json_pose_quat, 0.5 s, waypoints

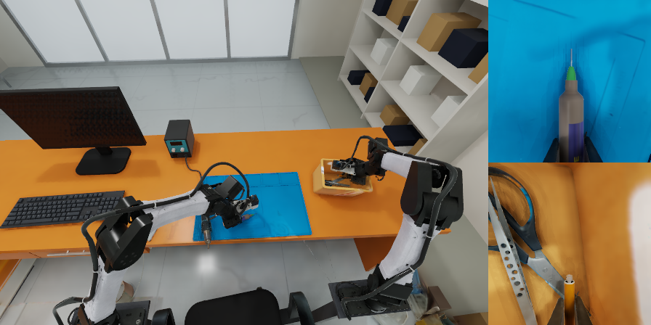R 451 -477 40, 43 23 -87, 88 -30 36, 8. L 299 -2 18, 9 -38 -92, -96 -26 1, 18. Camera -78 -3 806, 64 -4 -76, -8 -100 -1
{"right": {"position": [0.451, -0.477, 0.040], "rotation": [0.040, 0.768, 0.589, 0.250], "gripper": 0.008}, "left": {"position": [0.299, -0.002, 0.018], "rotation": [0.125, 0.780, -0.594, 0.154], "gripper": 0.018}}

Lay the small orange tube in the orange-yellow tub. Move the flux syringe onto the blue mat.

{"right": {"position": [0.453, -0.467, 0.031], "rotation": [0.031, 0.771, 0.586, 0.248], "gripper": 0.000}, "left": {"gripper": 0.000}}
